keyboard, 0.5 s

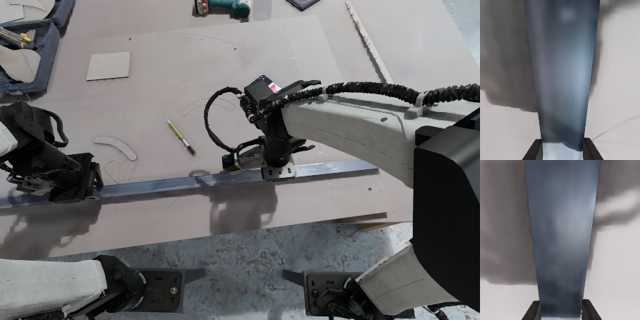R 71 529 198, 1 100 -5, -11 5 99, 30. L -346 527 153, 3 100 -6, -11 7 99, 30. Camera 564, -1 92 40, 100 2 0

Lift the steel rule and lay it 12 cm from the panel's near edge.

R> a2 f14 w2 x30 L> f13 s1 x30
